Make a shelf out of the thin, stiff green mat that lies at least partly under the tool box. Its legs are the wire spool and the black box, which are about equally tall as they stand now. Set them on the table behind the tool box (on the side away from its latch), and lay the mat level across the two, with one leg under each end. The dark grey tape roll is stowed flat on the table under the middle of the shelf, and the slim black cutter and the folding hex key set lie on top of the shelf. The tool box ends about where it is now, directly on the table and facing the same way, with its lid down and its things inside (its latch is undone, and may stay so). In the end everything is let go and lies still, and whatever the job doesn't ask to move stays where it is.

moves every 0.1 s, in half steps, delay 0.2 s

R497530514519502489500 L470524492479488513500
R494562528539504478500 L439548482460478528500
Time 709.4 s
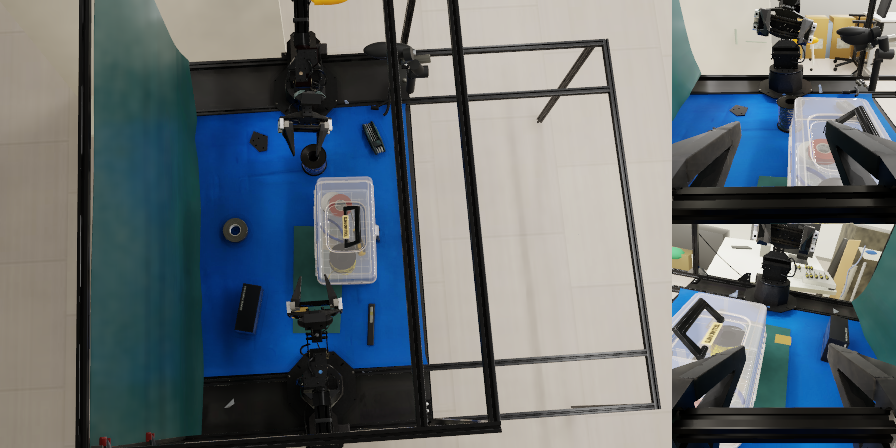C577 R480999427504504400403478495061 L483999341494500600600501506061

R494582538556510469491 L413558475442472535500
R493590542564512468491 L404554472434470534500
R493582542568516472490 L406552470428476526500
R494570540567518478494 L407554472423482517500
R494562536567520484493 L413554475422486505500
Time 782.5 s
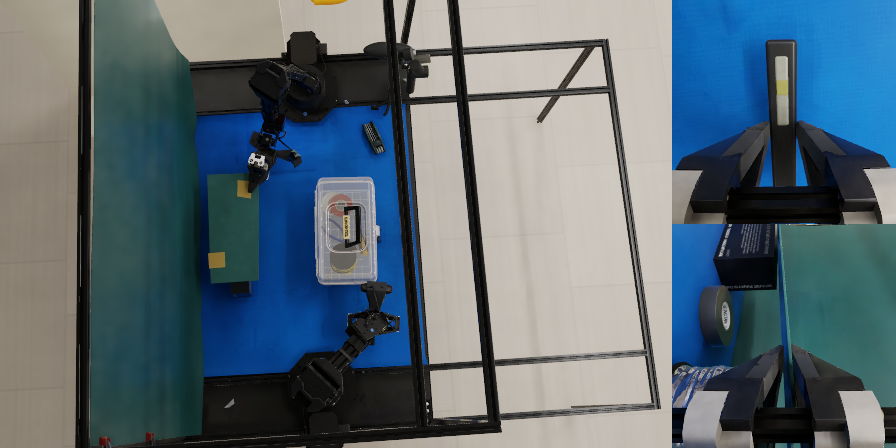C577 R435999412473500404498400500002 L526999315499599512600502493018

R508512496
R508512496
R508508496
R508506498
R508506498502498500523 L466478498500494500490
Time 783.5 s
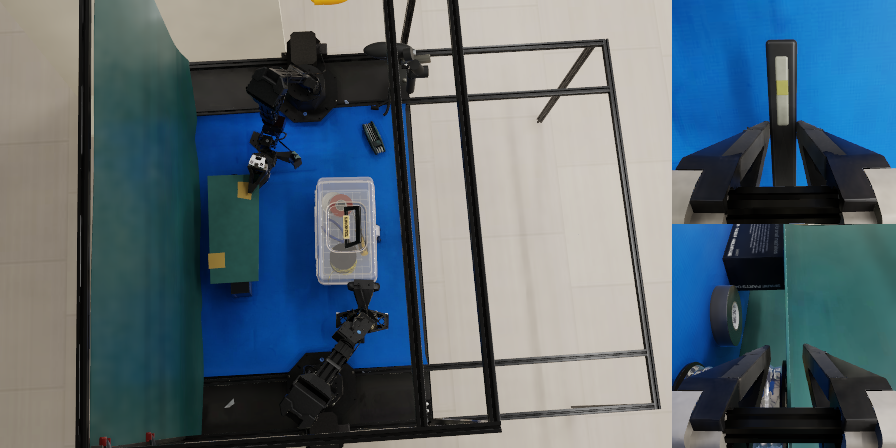C577 R435999411473500404499400500023 L515999316500599514600500498018

R530502496500488500500 L361444506496478500490
R557502491500474500500 L363448518498476498490
R577496491502464500500 L362460532500476498490
R583492493502462498500 L361470540500476498490
R562446508503478488500 L361484550498478498490
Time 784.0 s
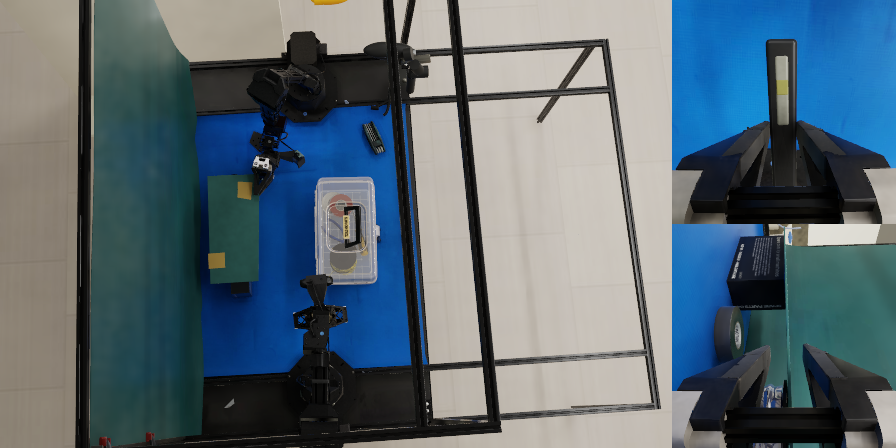C577 R441999410482500402499400500023 L485999317498599512599500512018

R541404520505494478500 L362492556498478498490
R534378530502504472500 L366500566500480498490
R536378536500508468500 L367502572500480500490
R563404544505502454500 L378506591502480500490
R589430551510496440500 L389512606502480500490
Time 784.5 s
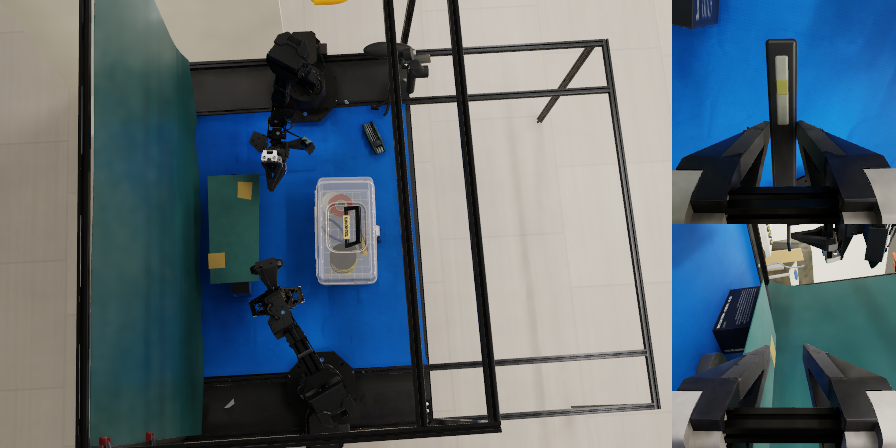C577 R453999412493503400485401498023 L454999329498599511596499528018

R619474555522486433500 L410518623502482500490
R635502558530478430500 L426520634502482500490
R641522557540474432500 L445520623502484500490
R639526554546472435500 L459514612502488502490
R635530554558476439500 L482504571502494502490
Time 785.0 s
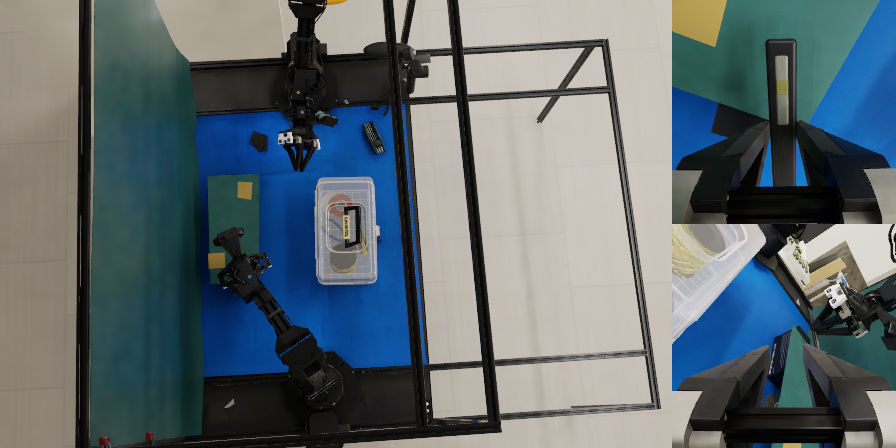C577 R478999423506516402442420483023 L432999353497599510590499543018

R629522550563478444500 L496494536
R619524551571488454500 L503490514
R609530555576494465500 L504488508
R593540558579500487512 L504488506
R583546559580504497512 L506490506
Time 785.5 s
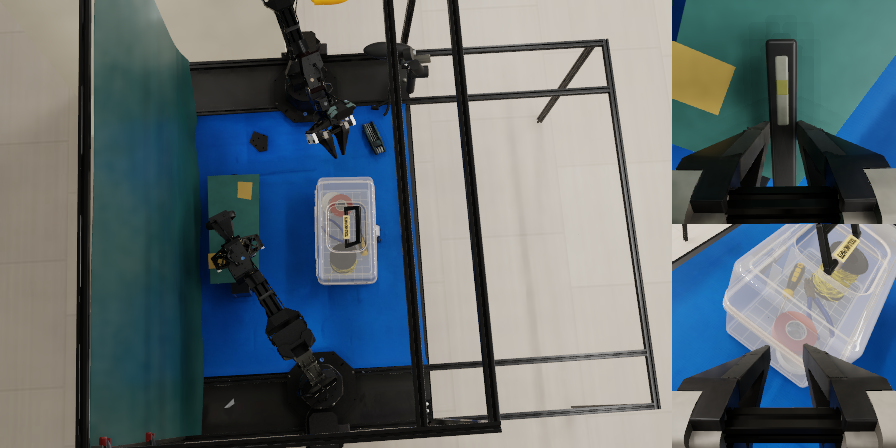C577 R507999437535550421421471446023 L428999363496599509589499546018

R569554560582512509517 L504492504
R560558562581518517511 L502494502
R554562563576520529515 L500494500
R548562563572522536510 L500494500
R545556559564522542513 L500494500
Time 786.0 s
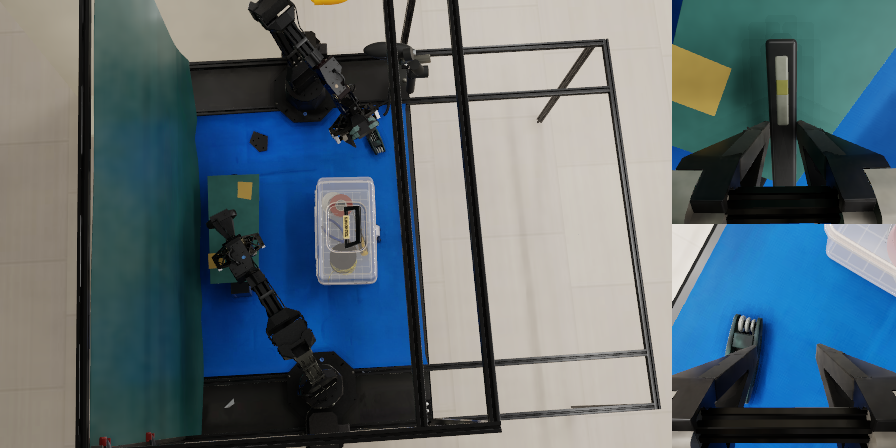C577 R522999451531586459416504446043 L428999364496599509589499546018

R541552553555522545509 L500496500
R528528532532512530505
R515510511513504513500
R506498496
R504496494
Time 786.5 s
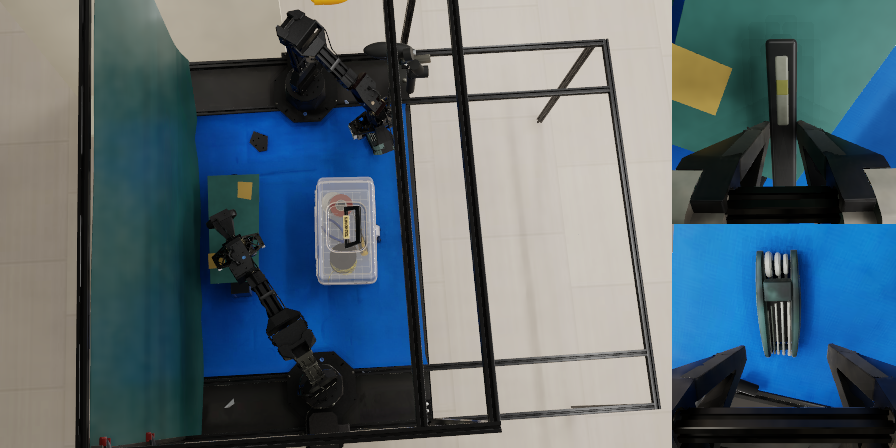C577 R530999464499600501408499462060 L428999364495599510589499546018

R504496494
R504496494
R502496494
R502496496
hold
hold
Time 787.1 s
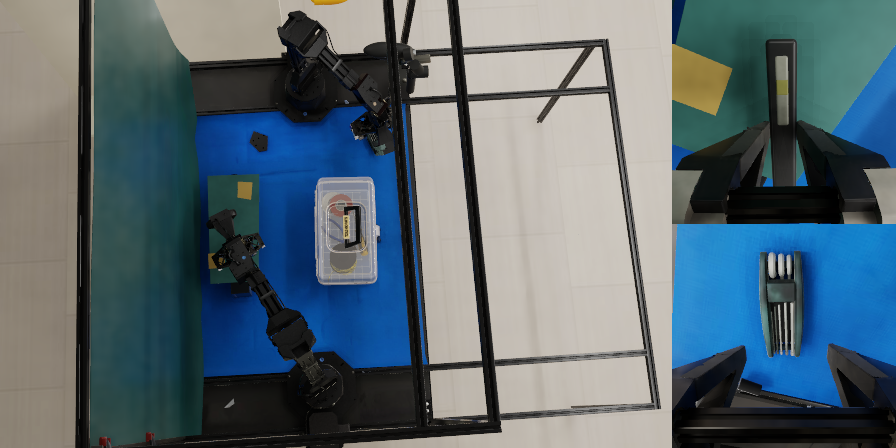C577 R531999464498600501407499462060 L428999364495599510589499546018

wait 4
R502524502 L494510502
R502546502 L488520503
R498558506 L484530501
R492558508 L482540499
R491554510 L484538497
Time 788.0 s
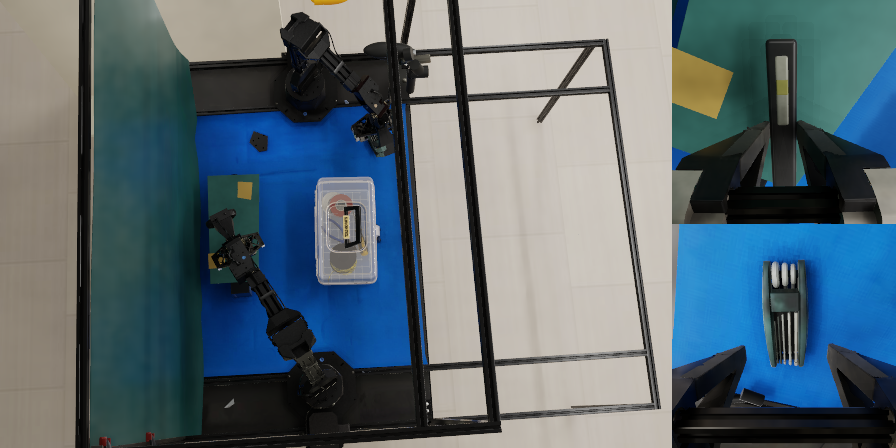C577 R532999463500600500407500463060 L428999365494599511589500546018

R491552510 L488536493
R491552510 L492534492
R491550510 L495538490
R489534509 L495532490
R491518510 L495526490
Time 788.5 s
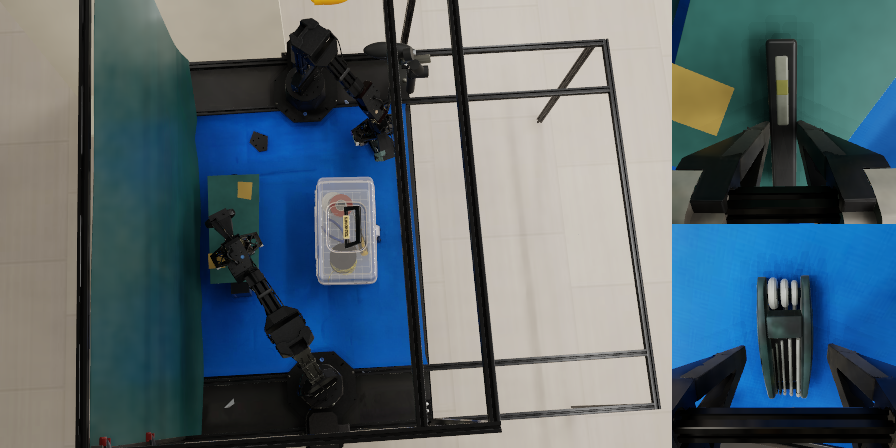C577 R532999463500600500407500463060 L426999366494599512589500546018

R491510510502498502460 L495522490496498496514
R489510511502498504460 L495520490496498496513
R489508511502498504460 L495520488496500496510
R489508511504498504460 L495514490
R489508509504500502460 L498508494
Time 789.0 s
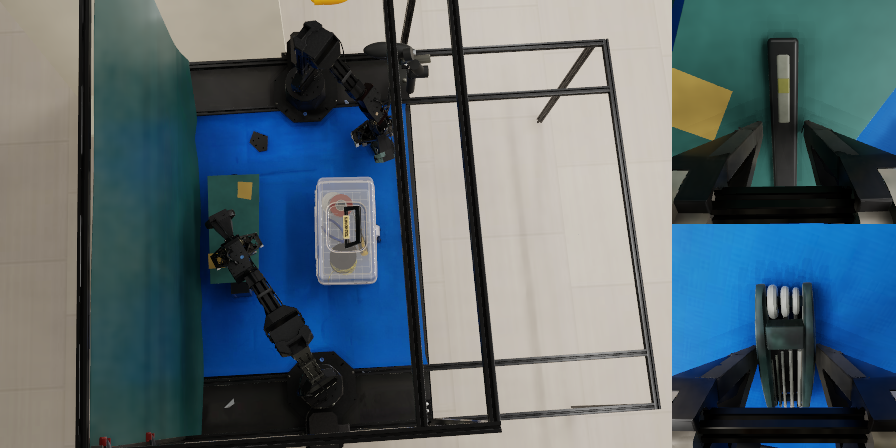C577 R532999463500600500407500463042 L426999366495599512589499546029

R491508510502500502460 L498508496
R491508510 L498506496
R492506508 L498484496
R491508510 L498460496
R494486508 L498440498
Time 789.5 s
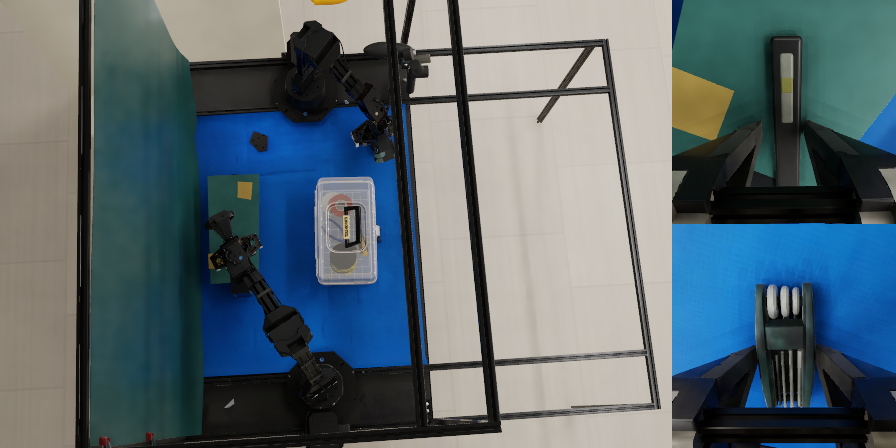C577 R532999463500600500407500463042 L426999366496599512589498546030

R496466506 L496424506
R500450504 L497432512506500506500
R510436495 L495450512508500506500
R514450493 L497464512508500504500
R512470493 L499466512508500504500
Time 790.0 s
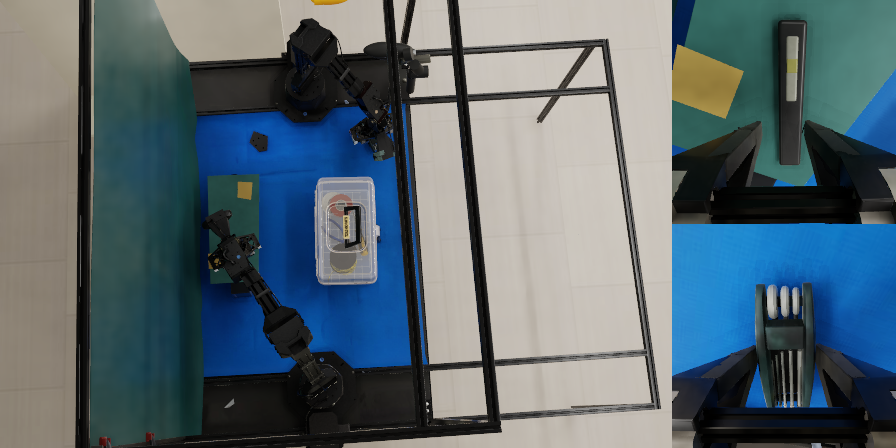C577 R530999464496600503407498463042 L426999363498600507589499546030

R510484493 L499466512508500504500
R510486493 L497466512508500504500
R510486493 L499476510506500504500
R510486493 L502488508
R506490496 L502494506
